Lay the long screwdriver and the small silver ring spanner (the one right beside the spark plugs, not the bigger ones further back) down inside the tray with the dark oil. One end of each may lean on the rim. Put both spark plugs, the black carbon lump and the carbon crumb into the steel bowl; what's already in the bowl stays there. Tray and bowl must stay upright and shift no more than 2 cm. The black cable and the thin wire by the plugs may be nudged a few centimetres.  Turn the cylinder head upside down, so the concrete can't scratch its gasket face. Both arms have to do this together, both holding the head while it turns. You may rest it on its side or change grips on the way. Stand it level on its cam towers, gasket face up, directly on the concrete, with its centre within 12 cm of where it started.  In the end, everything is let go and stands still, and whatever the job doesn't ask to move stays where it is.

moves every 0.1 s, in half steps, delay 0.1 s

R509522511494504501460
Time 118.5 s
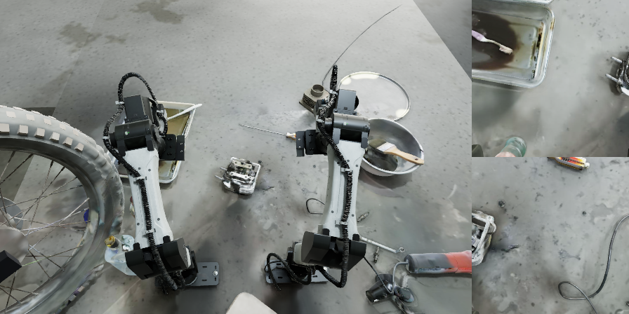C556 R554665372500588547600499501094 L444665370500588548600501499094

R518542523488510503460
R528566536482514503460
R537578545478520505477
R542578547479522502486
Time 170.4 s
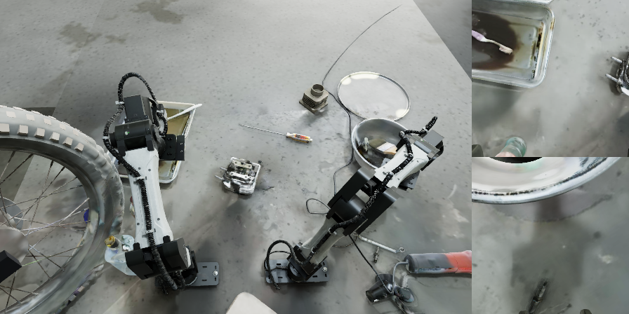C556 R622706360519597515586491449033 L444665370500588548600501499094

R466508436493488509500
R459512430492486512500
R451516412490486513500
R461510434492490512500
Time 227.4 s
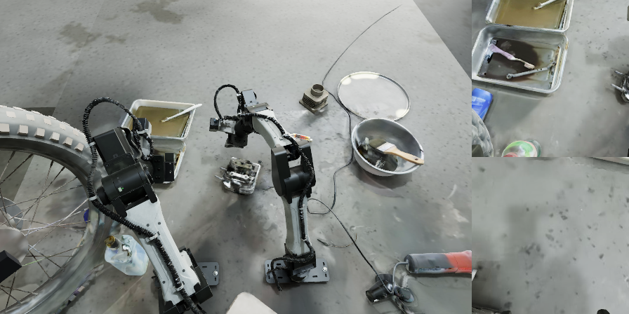C556 R491712415447582522509480598054 L440650352493571570600507503094

R565454474494504507500
R574454475495504509500
R559454475497504508500
R561454476497504508500
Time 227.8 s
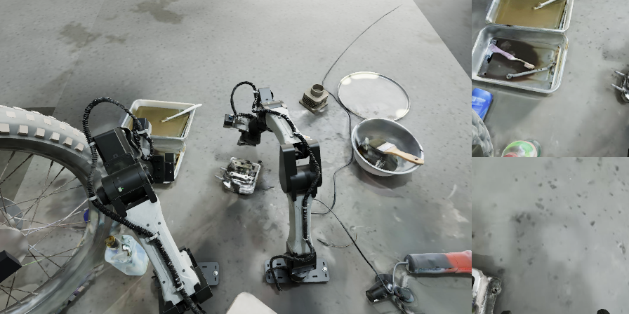C556 R503712418447582523515483597054 L440650352493571570600507503094

R558454473495504509500
R568454475494506511500
R554454474495504509500
R557454480497506508500
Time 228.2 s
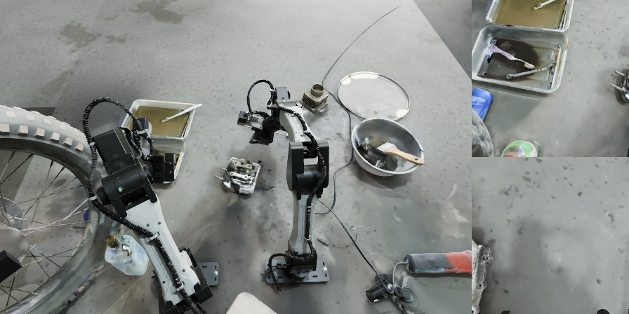C556 R513712419446581524520485597054 L440650352493571570600507503094

R555454485498504510500
R565456489498506510500
R550462489496504511500
R553478486493506509500
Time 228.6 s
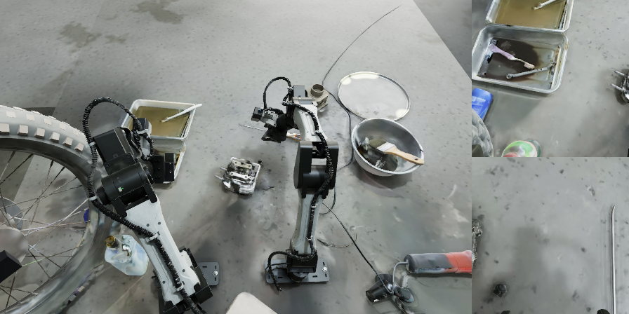C556 R525709420446579528526484595054 L440650352493571570600507503094

R550492485490504511500
R562496487488506512500
R548492486490504511500
R551492487490504513500
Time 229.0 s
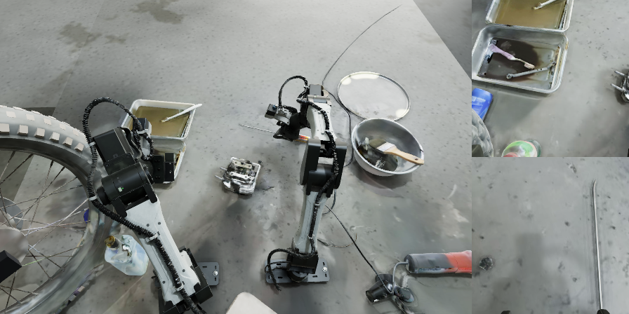C556 R536709423446578530531485594054 L440650352493571570600507503094

R548492486490504513500
R557494491491506515500
R544494485490504513500
R546494485491504515500
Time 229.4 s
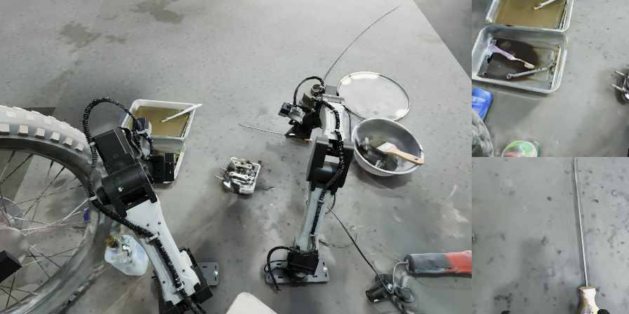C556 R550711425445577533537487592054 L440650352493571570600507503094

R545494487491504515500
R554496490492506517500
R541496484491504515500
R539502485489506516500
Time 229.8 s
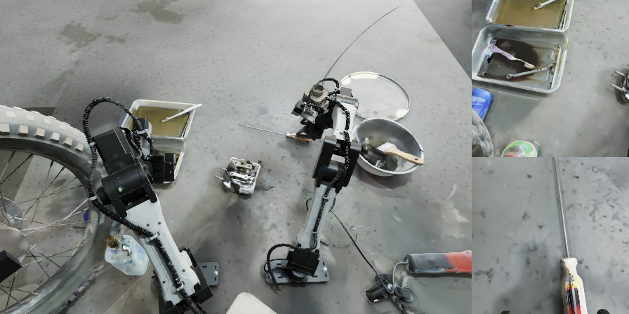C556 R562714427445575536542488590054 L440650352493571570600507503094

R537504490490506517500
R547510497489508520500
R530506489488506518500
R506520489486504517500
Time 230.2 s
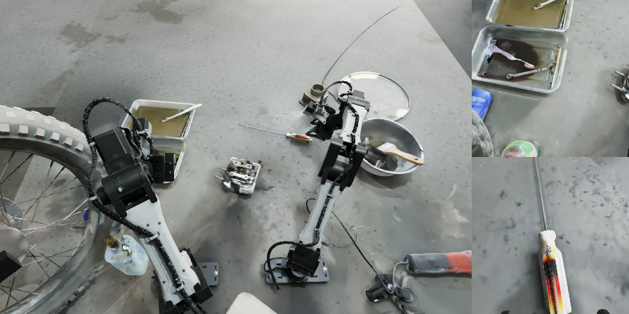C556 R572718431444573539547489588054 L440650352493571570600507503094

R476524491483498516500
R466526502484496513500
R462526503484496513500
R459520496484496513500
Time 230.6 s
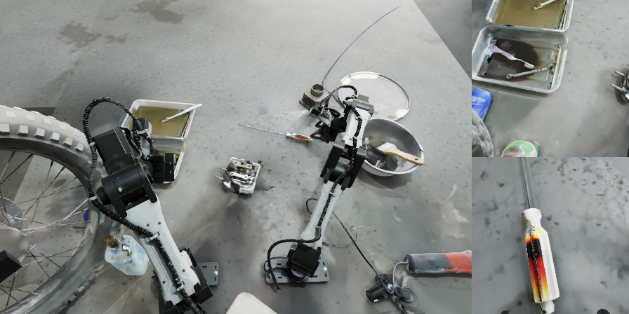C556 R575725433443573537548493587054 L440650352493571570600507503094

R456508493486498513500
R455500491488498512500
R455496491488500512500
R457498492489500509500
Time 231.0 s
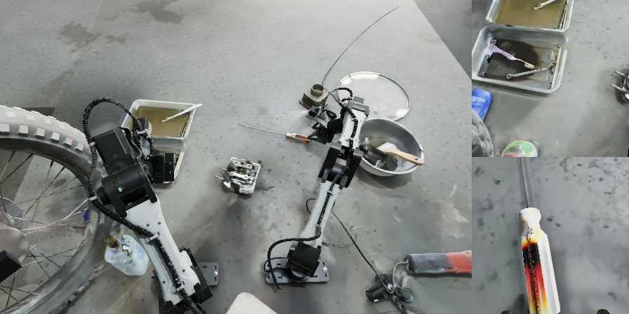C556 R573727434442573536547494588054 L440650352493571570600507503094

R458504494489500509500
R461502495489500509500
R463498496491500508500
R467498495491500508500
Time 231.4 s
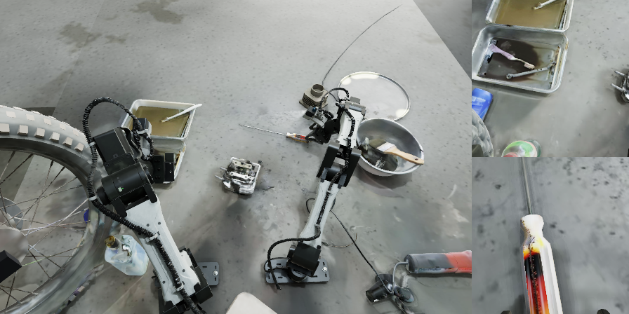C556 R570729435442573534547496588054 L440650352493571570600507503094

R471496493492500508500
R473496492491500508500
R472496490491500508500
R473494488491500508500
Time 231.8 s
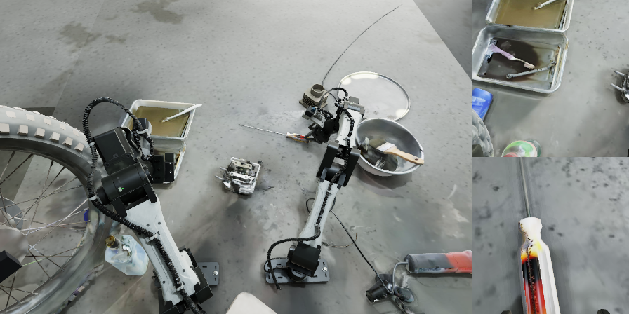C556 R570730435442573535547495588054 L440650352493571570600507503094

R473492488491500508500
R471492488491500508500
R473492488491500508500
R473492488491500508500
R471492488491500508500
R473492488491500508500
R473492488491500508500
R472492486491500508500
R455492491491500510500
R437492496493500509500
R429500502495500509500
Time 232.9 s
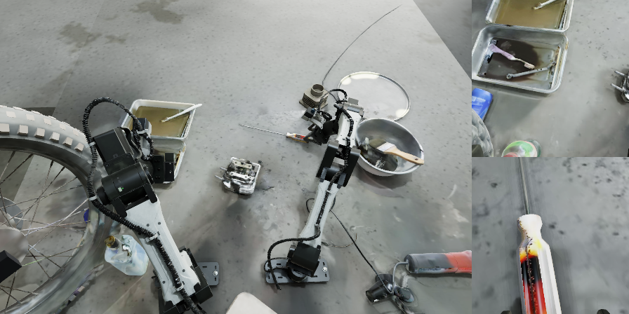C556 R569735434441574533548499588054 L440650352493571570600507503094

R431490512
R447474518506500499500
R461478515502502499500
R469478505
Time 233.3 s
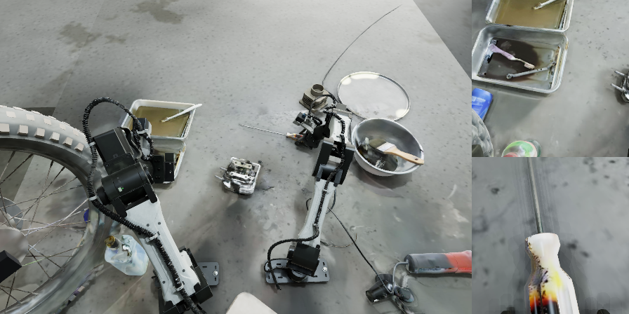C556 R562740436439573532547500588054 L440650352493571570600507503094

R472488497
R473498492492500501500
R473504492491500499500
R472508490491500499500
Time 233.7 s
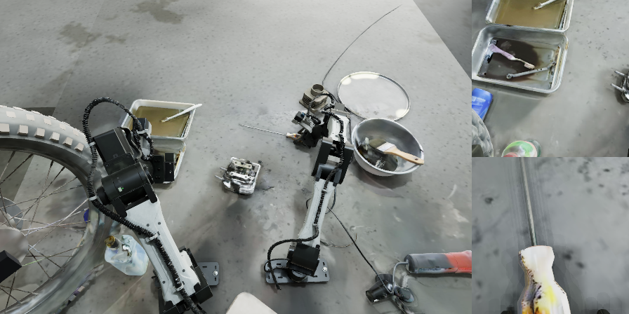C556 R561740438439572534548499588054 L440650352493571570600507503094

R473514488488500498500
R474514485487500499500
R475514482488498497500
R477514482488498497460
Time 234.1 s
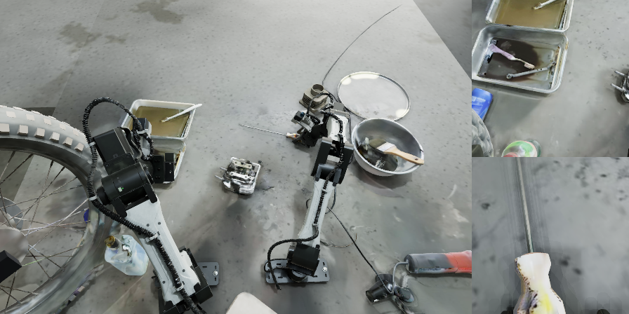C556 R560740438439571534548499588054 L440650352493571570600507503094

R477514482488498497460
R478514483488498497464
R482514484489498494475
R482514484489498494475
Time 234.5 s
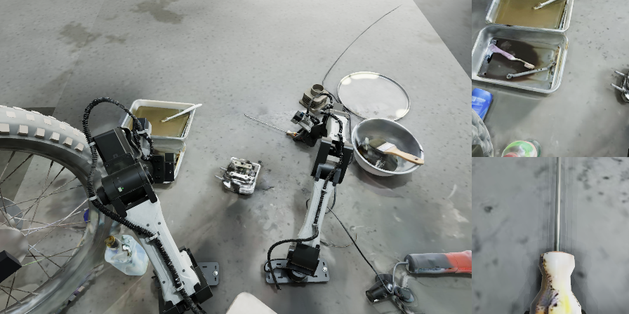C556 R560740438438570534548500588026 L440650352493571570600507503094

R482514484489498494475
R484506487491498495490
R488500492494498496490
R488500492494498496490
R488500492494498496490
R488500492494498496490
R488500492494498496490
R488500492494498496490
R491500493496498495490
R491500493496498495490
R491500493
R492500492
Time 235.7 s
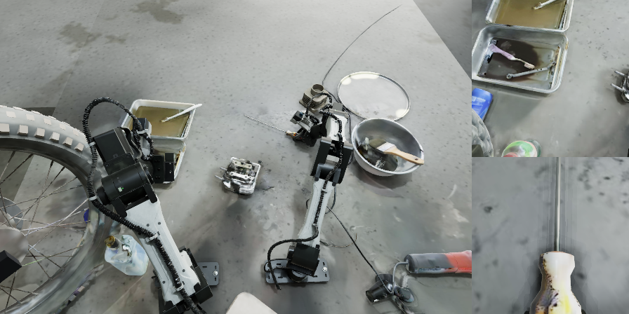C556 R559740438438571534548500588026 L440650352493571570600507503094

R492500492
R492500492
R492500492
R492500492
R492500492
R492500492
R501458487501498497490
R508414483506496499490
R519372479511496500490
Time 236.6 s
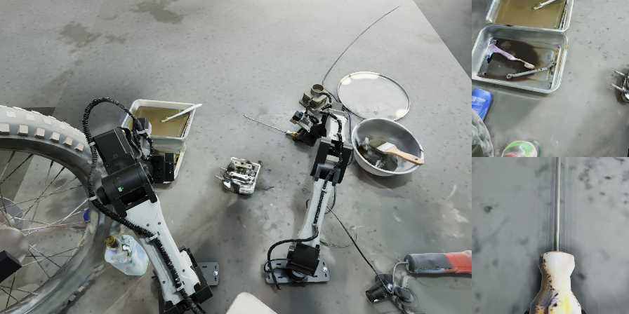C556 R559740438439572533548500588026 L440650352493571570600507503094

R530332478518498501490
R530336489520500500490
R526358495520502502490
R505356487518502505490
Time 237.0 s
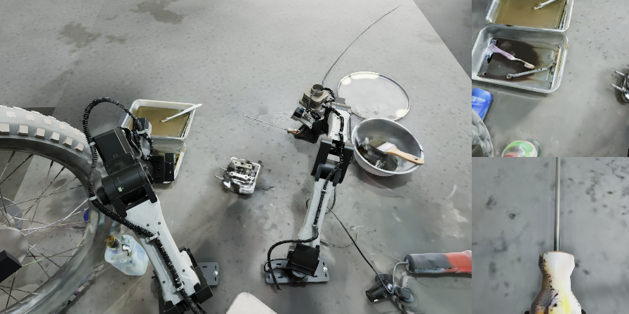C556 R560730436440573532545498589026 L440650352493571570600507503094

R481350476512504508490
R455352476514502503490
R436358478515504500490
R429384487516502497490
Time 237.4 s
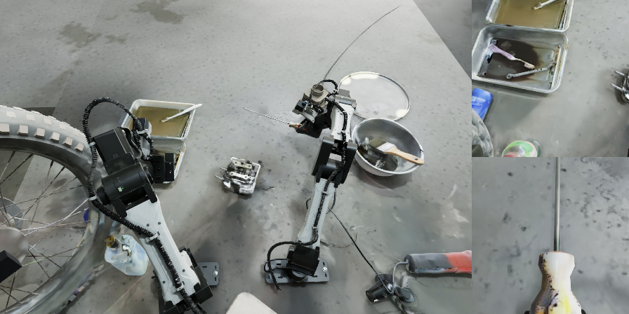C556 R556716431442574533545496589026 L440650352493571570600507503094

R425410497515502500490
R431428501515504500490
R431434497512506503490
R455432502514508503490
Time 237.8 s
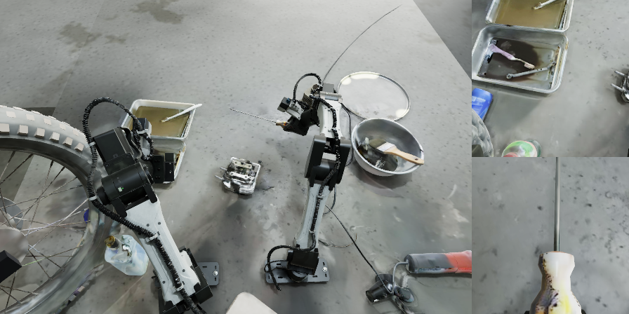C556 R543712429443576531542495590026 L440650352493571570600507503094

R450422506519508505490
R444420507519508505490
R431422501518506505490
R444424507519504505490
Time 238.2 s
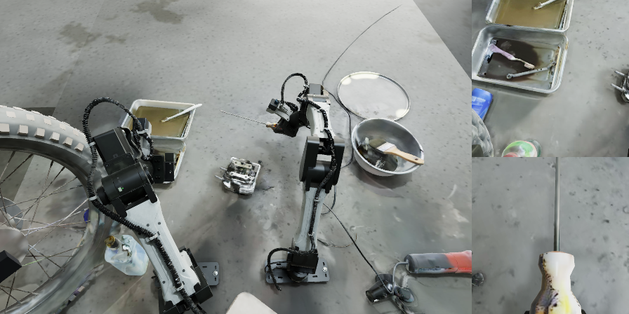C556 R531711427444577531543495590026 L440650352493571570600507503094

R441426506520504507490
R443430505518506507490
R431430501519506509490
R447428508519504509490
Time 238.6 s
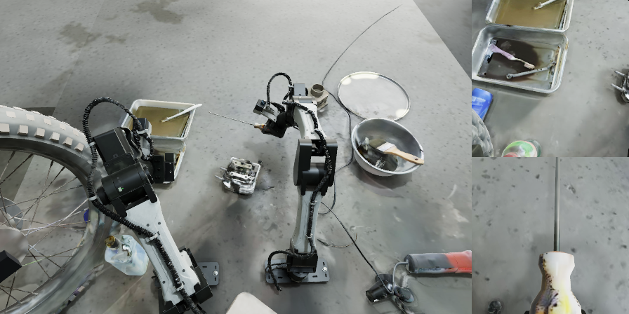C556 R522710425445578530542494591026 L440650352493571570600507503094

R442428507520504511490
R441428510522506510490
R430432504520506511490
R444428507520504511490
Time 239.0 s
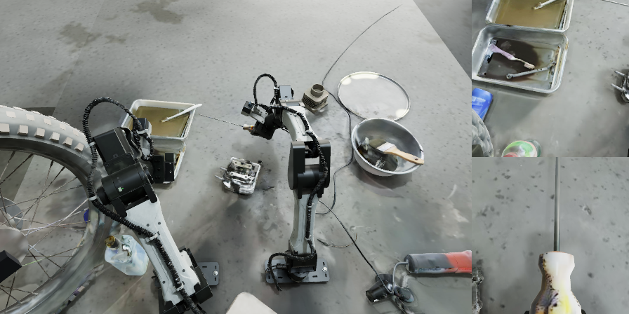C556 R511710423445578530541494591026 L440650352493571570600507503094

R437426510521502513490
R438428512521504513490
R427430507520506511490
R445430508520504511490
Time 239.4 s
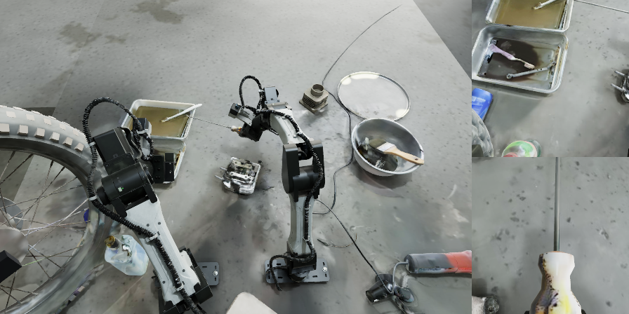C556 R498710421445578530540493591026 L440650352493571570600507503094

R439426509522504515490
R439424511522506517490
R429424511522508517490
R442422512522506517490
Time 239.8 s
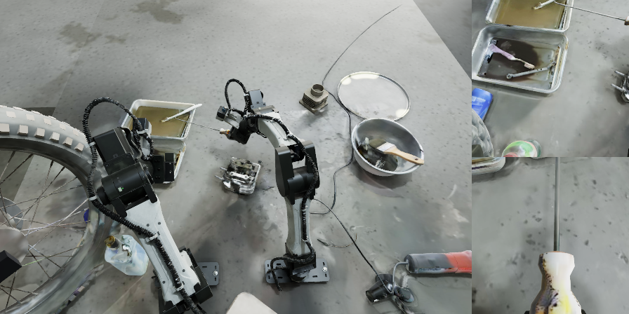C556 R487711419444577531540492591026 L440650352493571570600507503094

R436428514521504517490
R436436519519506518490
R424444522517506519490
R436448523516506517490
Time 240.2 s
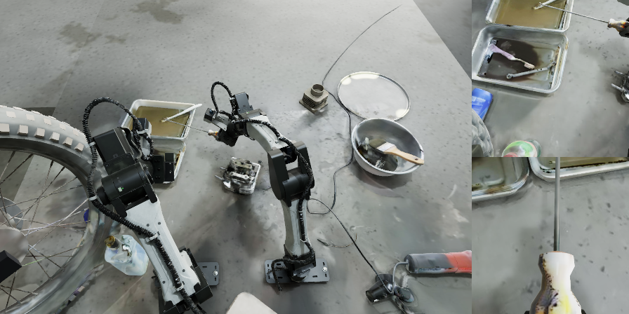C556 R476710417443576532540491591026 L440650352493571570600507503094

R428454520516504517490
R426458525514506518490
R415462526514506518490
R431460527514506518490
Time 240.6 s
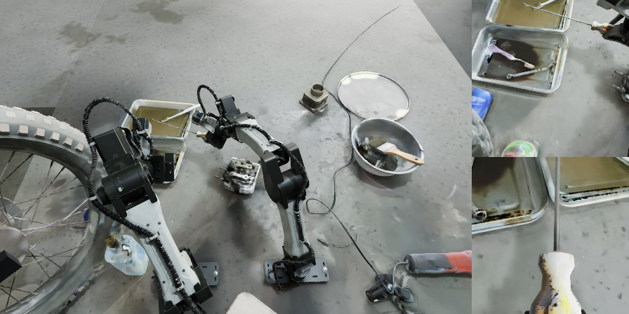C556 R465711414442575532539491592026 L440650352493571570600507503094

R428456529515506520490
R425452532516508522490
R412454533518508523490
R427454532517506523490
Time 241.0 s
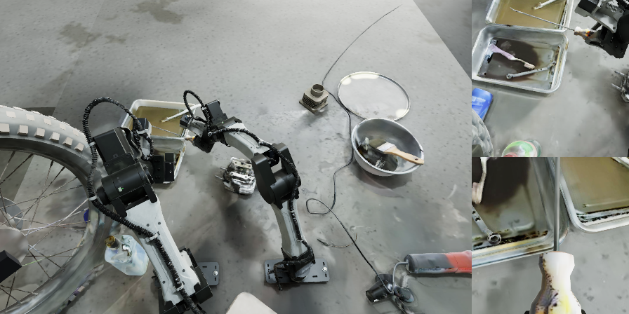C556 R454712412441573533540491591026 L440650352493571570600507503094

R423458529517506523490
R421456534516508526490
R408458535517510525490
R425454532517508523490
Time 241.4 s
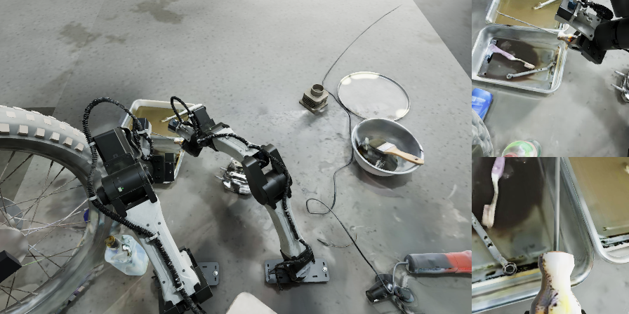C556 R443715411439571534541491591026 L440650352493571570600507503094

R420454528516506526490
R418456533516508528490
R407458538517510530490
R424456535516508526490
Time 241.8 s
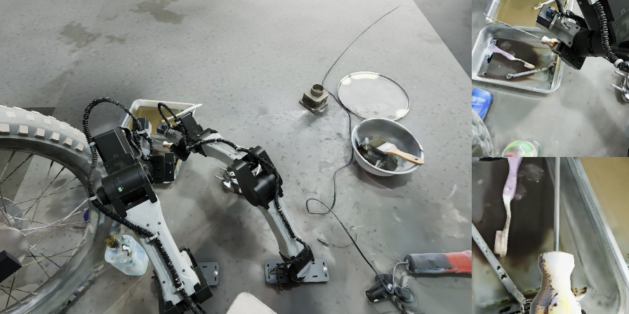C556 R432718409437569536542491590026 L440650352493571570600507503094

R425466534513506525490
R427472542515506524490
R417482551516508526490
R437478545514506522490
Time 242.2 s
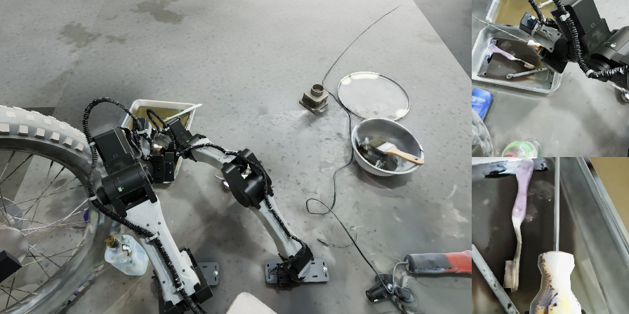C556 R422723409436567537543491590026 L440650352493571570600507503094

R445490543511504521490
R452492551511504521490
R455488558514506522490
R463494551513506520490
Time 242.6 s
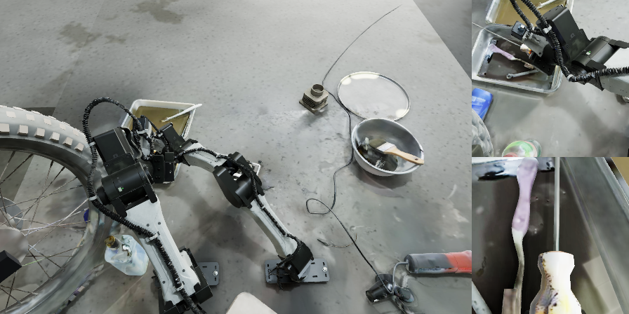C556 R416732411435567537543492590026 L440650352493571570600507503094

R470492541513504520490
R473484538513502520490
R477484534510502518490
R480486530509502516490
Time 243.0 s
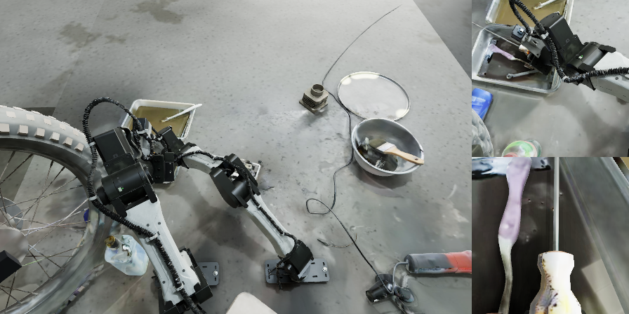C556 R414735413434564539544491589026 L440650352493571570600507503094

R484490529506502515490
R485492526506502513490
R487496525506502513490
R488500523505502511490
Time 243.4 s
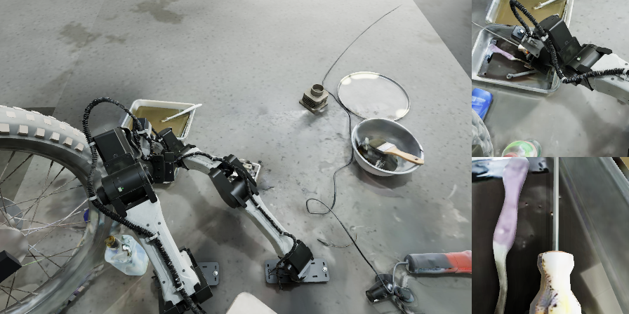C556 R412737414433562540544490589026 L440650352493571570600507503094

R490502522503502512490
R491500519502502510490
R493498518501502508490
R493498518501502508514
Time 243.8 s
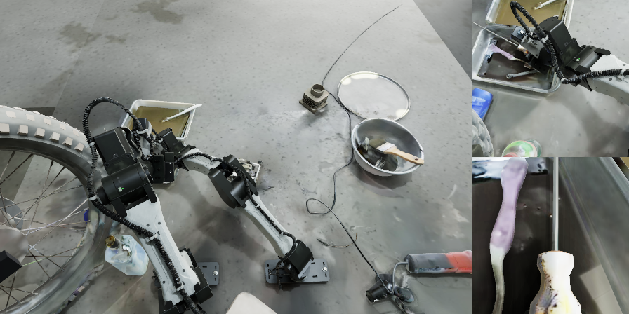C556 R412738415432561541544490589026 L440650352493571570600507503094

R493498518502502510514
R493498518501502508513
R493492518502502510500
R493492518502502510500
